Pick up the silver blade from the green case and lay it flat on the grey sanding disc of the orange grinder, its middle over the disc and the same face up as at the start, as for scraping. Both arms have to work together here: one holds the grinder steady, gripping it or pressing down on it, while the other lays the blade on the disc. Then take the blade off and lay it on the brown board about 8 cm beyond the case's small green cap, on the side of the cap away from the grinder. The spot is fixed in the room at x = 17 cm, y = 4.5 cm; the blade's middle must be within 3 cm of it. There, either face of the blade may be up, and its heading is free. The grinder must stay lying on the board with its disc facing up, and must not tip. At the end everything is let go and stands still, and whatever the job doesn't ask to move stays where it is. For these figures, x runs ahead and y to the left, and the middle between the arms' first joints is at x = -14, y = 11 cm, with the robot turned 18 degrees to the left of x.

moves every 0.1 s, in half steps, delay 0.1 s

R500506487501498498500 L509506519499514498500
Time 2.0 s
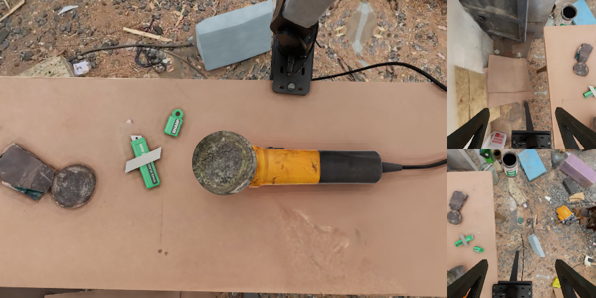C581 R463613350454588505508499600092 L449611182451587502509502600092

R500512473501496496500 L519512539495528494500
R500524446500492492494 L540524581492556491500
R499530427503492490494 L557528614490578491500
R499532414504492489493 L572528629488592492500
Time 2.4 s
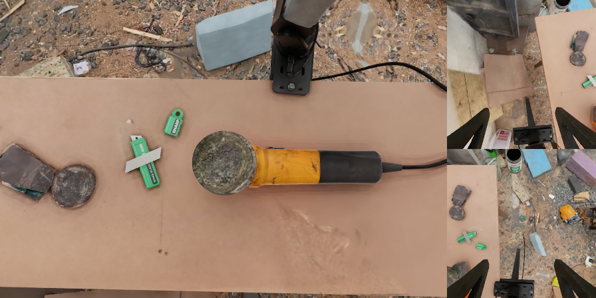C581 R463617343457590502503499600088 L452615190457590508525503597092

R499532414505494491495 L577526632490596493500
R499532414505496491493 L580530627490598491500
R497536415505496489495 L582530621491598489500
R493538414505496489493 L586530614491598489500
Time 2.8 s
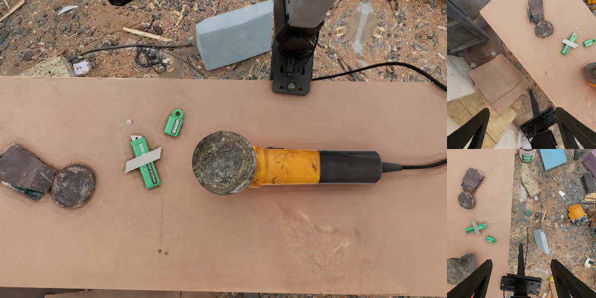C581 R463623326464593499492499600079 L464621211472594520570506571092

R493542414506496487495 L588530610491598487500
R493542412506496487493 L591534607490596486500
R491542412505496489495 L594534604489596488500
R490540409505496491493 L606534604489596496500
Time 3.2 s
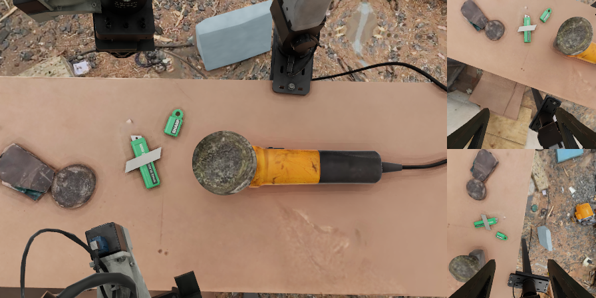C581 R463630310474596498484497599071 L478626230490597524597504526092

R491536407503496490495 L616536605489596501500
R491536407503494490493 L622534600489594507500
R484534407502492494495 L621534591488592511500
R485540412500490494492 L624532582490590512500
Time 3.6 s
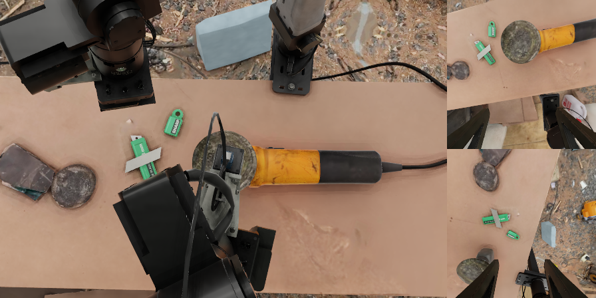C581 R464640295484599500477496597062 L498632248503598518596503472092

R486548416498488493494 L626528580492588512500
R489556428499488491492 L627522583494586513500
R492560437497486491495 L630516588498584512500
R496568453497486489493 L629526585501586511500
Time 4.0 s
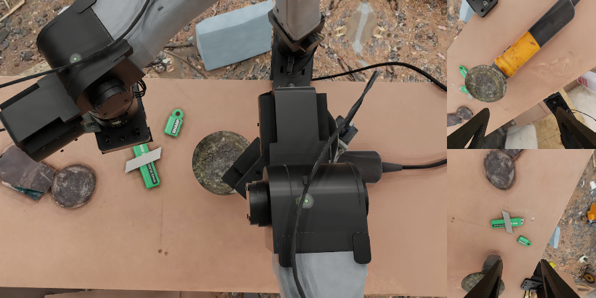C581 R462650284491600501471496595052 L521640260504600506571501429092

R500576465498486487495 L629540579500588508500
R508588480500484485494 L610558557498588508500
R511592485503482484500 L592572541498588508500
R511574491502484486500 L561562521500576506500
